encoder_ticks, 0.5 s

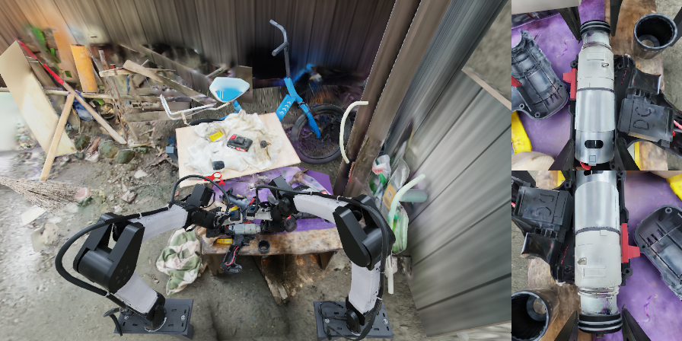R joints 33 110 71 -35 -25 -55, 296 -30 45, -3 50 -86, 100 3 -1, 34. L joints -22 94 49 -20 33 61, 287 97 58, 13 -63 -77, -99 -5 -13, 33. Camera -120 -12 852, 66 2 -75, 2 -100 -1
2423,3300,2856,1648,1758,1424,34,1795,3115,2600,1821,2419,2739,33

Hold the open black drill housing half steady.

2412,3288,2786,1744,1696,1430,27,1796,3116,2600,1821,2420,2737,27
